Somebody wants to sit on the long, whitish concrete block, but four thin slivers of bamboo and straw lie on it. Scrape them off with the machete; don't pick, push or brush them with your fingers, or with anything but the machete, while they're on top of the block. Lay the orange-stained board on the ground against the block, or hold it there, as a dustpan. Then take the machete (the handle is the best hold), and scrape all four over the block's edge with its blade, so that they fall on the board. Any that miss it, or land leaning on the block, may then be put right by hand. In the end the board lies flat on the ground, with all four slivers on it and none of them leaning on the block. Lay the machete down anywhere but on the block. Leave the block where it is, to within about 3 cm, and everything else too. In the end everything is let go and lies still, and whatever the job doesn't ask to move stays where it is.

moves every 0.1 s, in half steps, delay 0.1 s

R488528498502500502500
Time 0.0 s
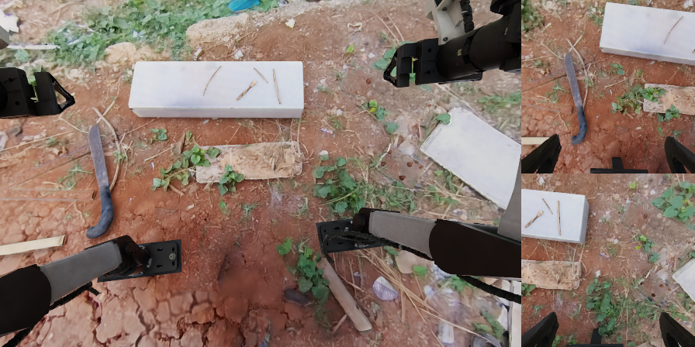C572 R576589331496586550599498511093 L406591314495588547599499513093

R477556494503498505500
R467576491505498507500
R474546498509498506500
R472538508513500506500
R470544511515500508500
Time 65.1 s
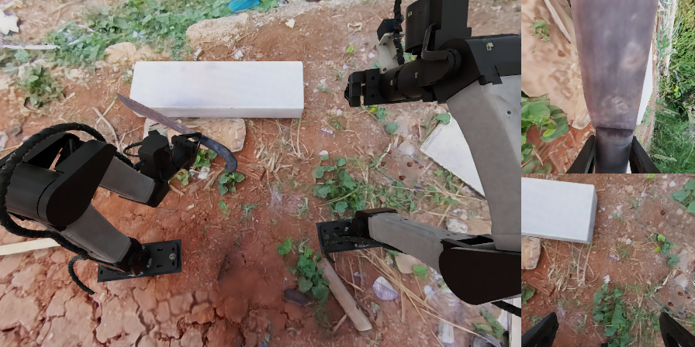C572 R564608334496586550599498512093 L457665334538548579527412540031

L497482508507496497490
L497482508506498499490
L497482508506498499490
L497482508506498499490
L497484508506498499490
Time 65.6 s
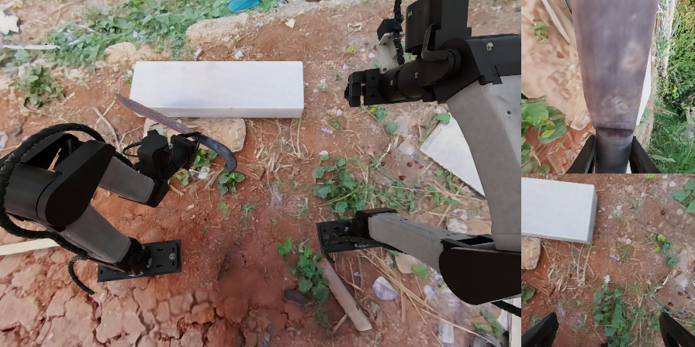C572 R564608334496586550599498512093 L457664334537547580526412540031

L497490506
L499496504
hold
hold
hold
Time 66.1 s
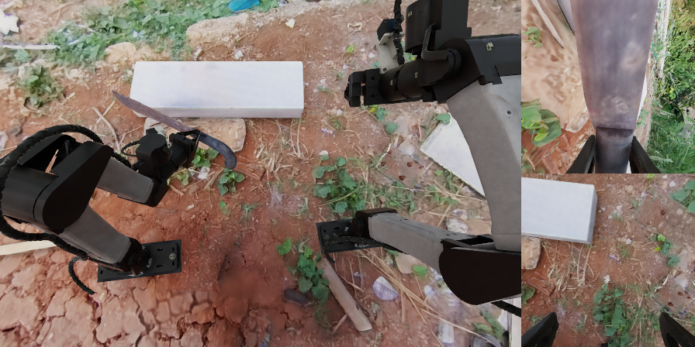C572 R564608334496586550599498512093 L457662335537545581525411538031

hold
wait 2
L470478483488508510490
L440452468477514519490
L424446456470520524490
L430468446461528528490
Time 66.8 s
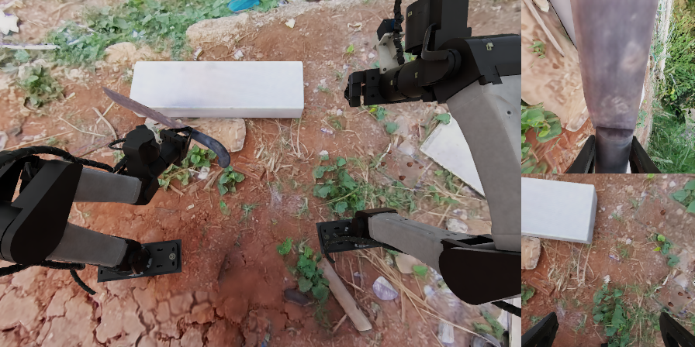C572 R564608334496586550599498512093 L449654335534546582527412538031

L459516439452532525490
L466556418438538523490
L464564405436538518490
L470546418447534514490
L469532424456534511490
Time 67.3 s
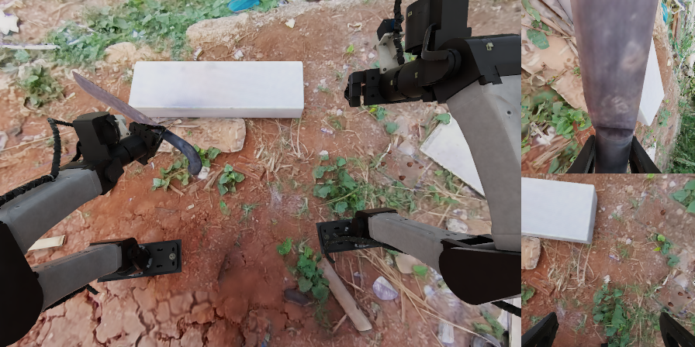C572 R564608334496586550599498512093 L434651329531566568544426551031

L469526426460538510490
L474522431465534507490
L469532426461534506490
L472542419455536505490
L478542422455532501490
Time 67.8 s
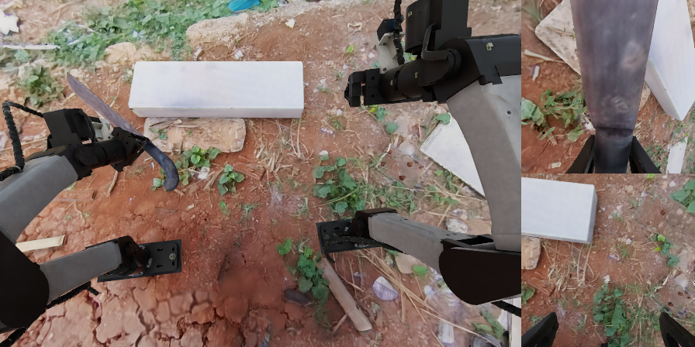C572 R564608334496586550599498512093 L422654321529580553559442556031

L472540419455532501490
L471538414453532501490
L474534419455528501490
L471534414453528501490
L472534409451528500490
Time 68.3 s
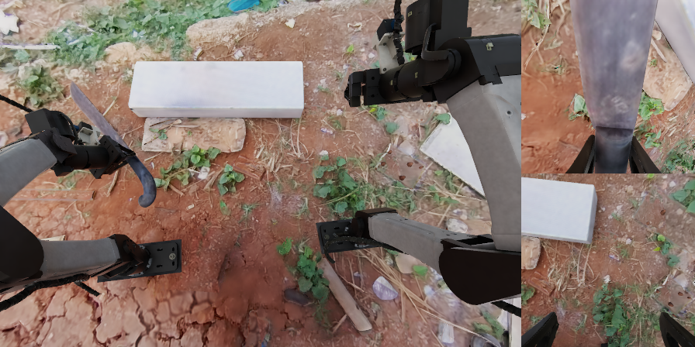C572 R564608334496586550599498512093 L408661313525591533573460556031

L478530411452526496490
L476532409450524496490
L477530405448526496490
L482528408450524494490
L479526404448522494490
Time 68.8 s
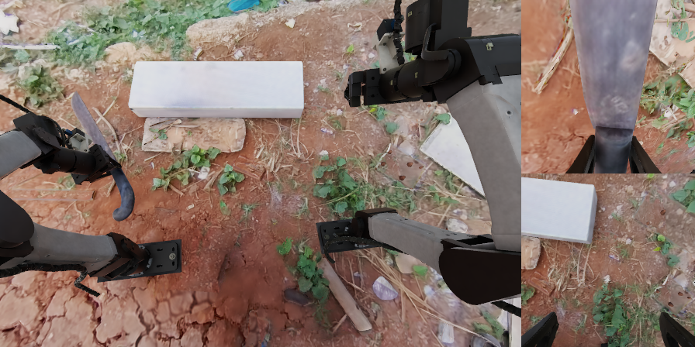C572 R564608334496586550599498512093 L396666306517597516582477553031

L477526399446522494490
L485524404447520492490
L487532405447520492490
L488540407449520492490
L494540410451518490490
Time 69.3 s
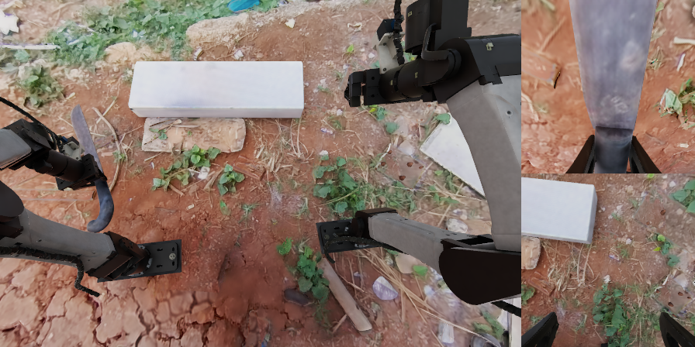C572 R564608334496586550599498512093 L384672298506600498589495546031

L504554424459512488490
L514566439468508487490
L526558451472504483490
L536564453477502482490
L542566450477500480490
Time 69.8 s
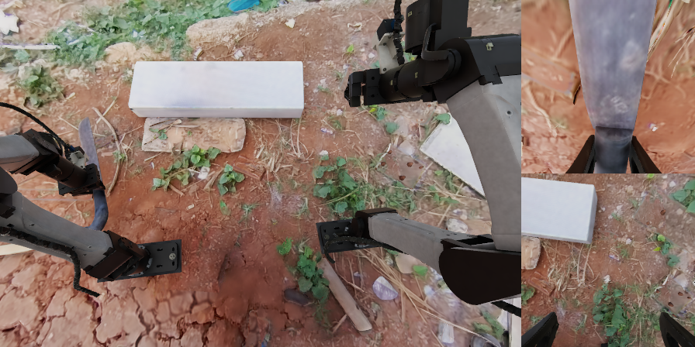C572 R564608334496586550599498512093 L376684295500599490591504541031

L549564445475500478490
L554558442473498476490
L554536440473498476490
L554520442473498476490
L556510440473498476526
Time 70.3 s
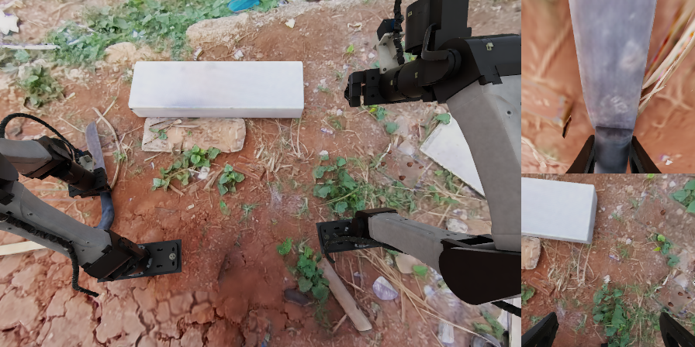C572 R564608334496586550599498512093 L376693296498600490592505540031

L558510438473498476526
L559510436472498473523
L566510429470498471500
L566508429468498471500
L564508431470498471500
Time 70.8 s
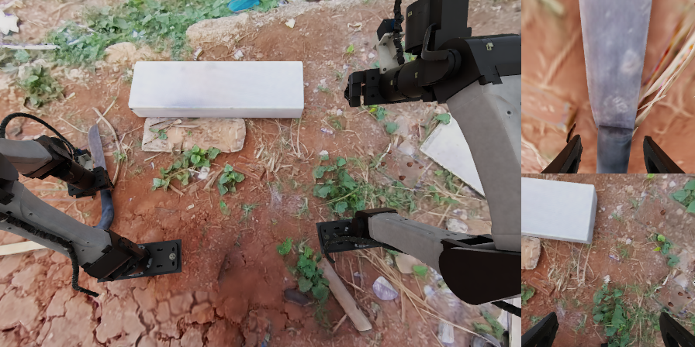C572 R564608334496586550599498512093 L375693297497600492591506540056

L558504438474498474500
L539474460482498483500
L517444482493498493500
L500406502500498500500
L485370516507498507500
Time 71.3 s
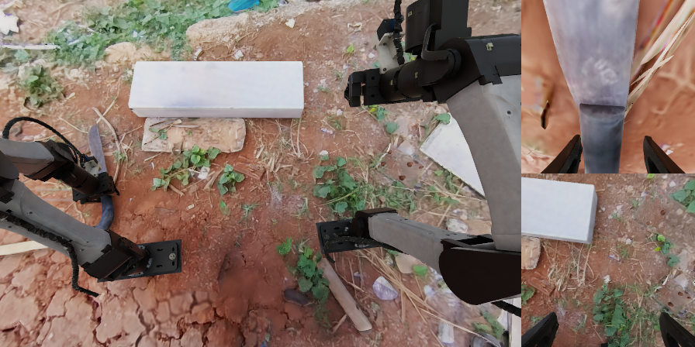C572 R564608334496586550599498512093 L379693291504599484592503540056

L480352521509498507500
L485348518507498507500
L500394500
L513440484495498495500
L522474477491498491500
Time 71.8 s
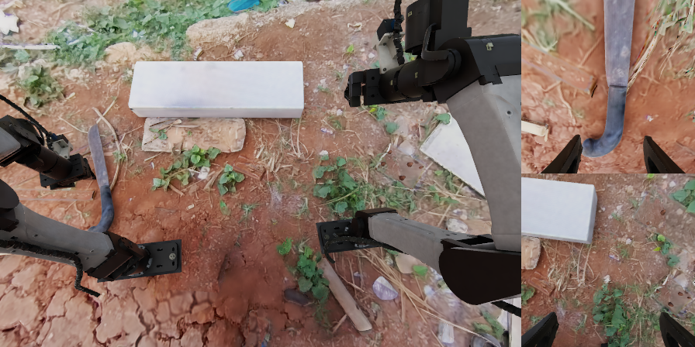C572 R564608334496586550599498512093 L373670298495600494591507540056

L520482479491498493500
L515482484493498495500
L512482488495498495500
L507484491
L503484496
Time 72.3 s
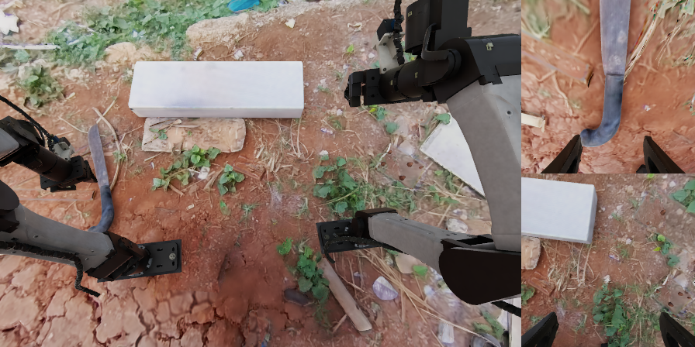C572 R564608334496586550599498512093 L376669296499599490591505541056

L498486502
L497490504
L497496504
hold
hold
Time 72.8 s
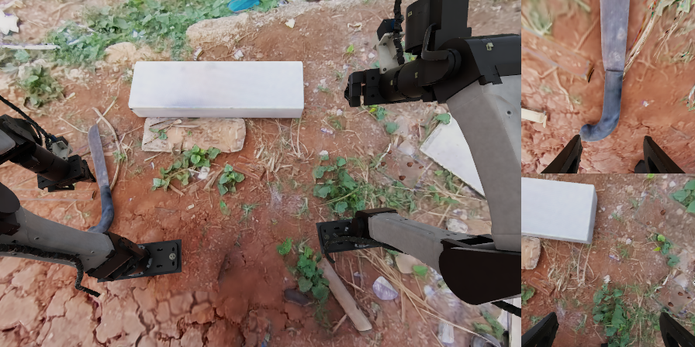C572 R564608334496586550599498512093 L376667295499599490591505541056

hold
hold
hold
hold
hold
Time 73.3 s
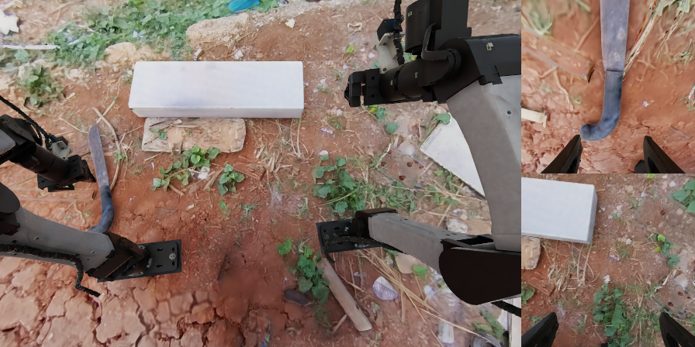C572 R564608334496586550599498512093 L376667295499599490591505541056

hold
hold
hold
hold
hold
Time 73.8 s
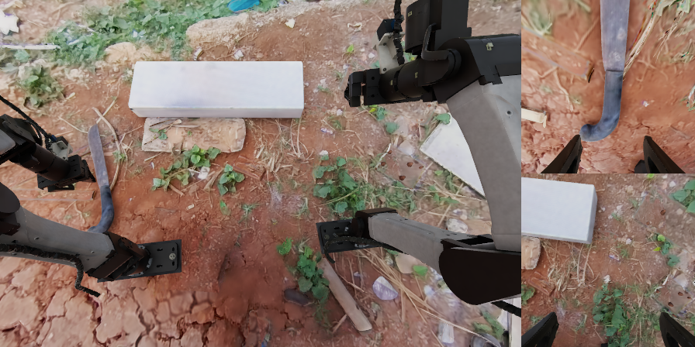C572 R564608334496586550599498512093 L376667295499599490591505541056

done
